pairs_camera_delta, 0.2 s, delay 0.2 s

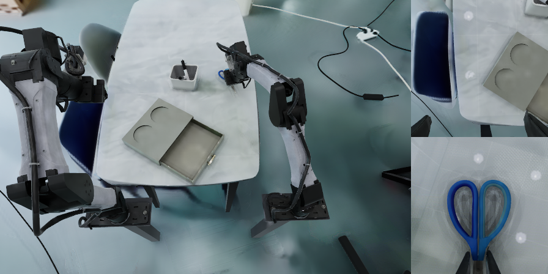R 116 -261 1090, -18 1 98, 94 -28 17, 14. L -343 -121 690, 0 3 100, 100 -1 0, 92. Camera 853, 1 -49 -87

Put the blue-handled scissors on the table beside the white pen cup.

R: position x=-2 y=+5 z=+17 rotation rx=-1.4 ry=-2.3 rz=+0.0 grip=-14 | L: position x=+0 y=+0 z=+0
